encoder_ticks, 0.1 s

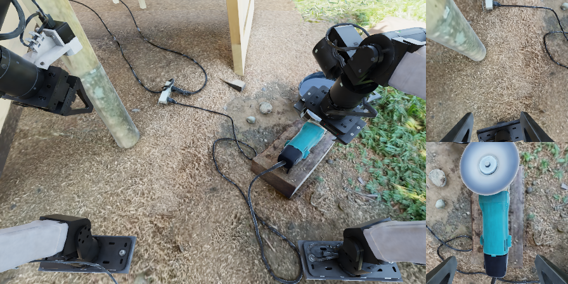R joints 18 76 69 -66 13 62, 274 -256 214, 33 -12 -94, -69 -70 -16, 92. L joints -7 64 88 -88 4 7, 211 277 334, 44 -12 -89, -26 -97 0, 56. Camera -82 -4 600, 61 3 -79, 3 -100 -2
2251,2911,2837,1297,2197,2754,92,1970,2771,3055,1052,2097,2133,56

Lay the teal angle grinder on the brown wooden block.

done
